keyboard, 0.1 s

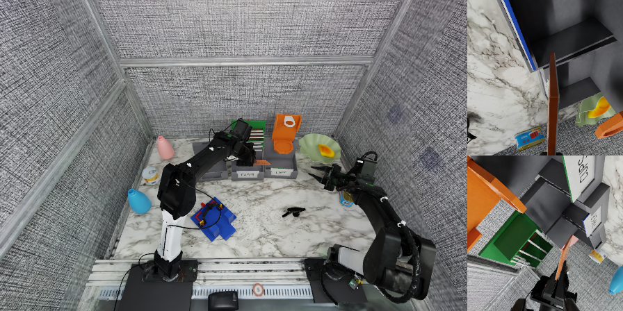R 320 653 481, -65 37 67, -33 65 -68, 24. L 82 673 558, 53 81 26, 18 -41 90, 4. Camera 856, -1 75 66, 100 2 0

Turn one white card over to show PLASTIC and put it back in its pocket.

L> a13 f2 w1 k1 q1 j1 x4
